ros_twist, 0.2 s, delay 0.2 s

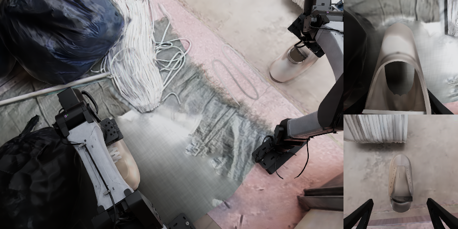R 200 -530 165, 0 -58 -82, -100 0 0, 94. L 343 213 143, -1 0 -100, -16 -99 1, 74. Camera 88 157 933, 24 -19 -95, -62 -78 0

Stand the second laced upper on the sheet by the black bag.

right_twist: {linear: {x: 0.000, y: 0.000, z: 0.000}, angular: {x: 0.01, y: 0.01, z: 0.00}}
right_gripper: {position: 0.095}
left_twist: {linear: {x: 0.002, y: 0.004, z: -0.043}, angular: {x: -0.02, y: 0.02, z: 0.06}}
left_gripper: {position: 0.069}
